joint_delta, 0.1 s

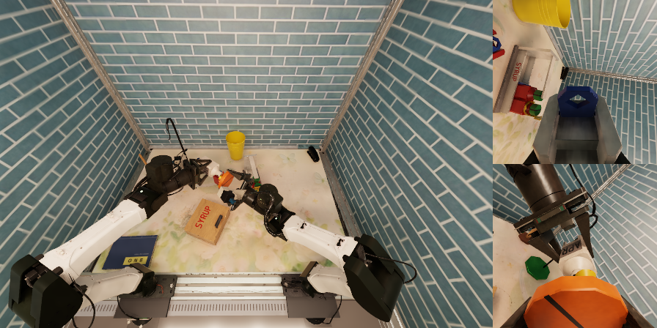R joints 43 76 39 39 -10 -48, 296 8 287, 61 80 3, 52 -43 74, 78. L joints -24 74 56 0 20 -87, 359 83 287, 68 -67 -28, 23 -16 96, 46. Camera -58 -60 801, 64 -1 -77, -1 -100 1

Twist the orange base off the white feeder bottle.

R491463477479506506489 L500500500500500500489
